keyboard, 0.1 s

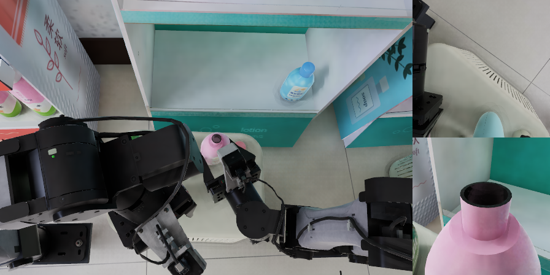R 53 604 170, -44 18 88, 89 -6 46, 60. L -24 494 22, 37 90 -25, -77 14 -62, 52. Camera 703, 5 95 31, 100 -5 0

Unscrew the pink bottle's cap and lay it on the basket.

R> f2 j1 x41 L> r1 w1
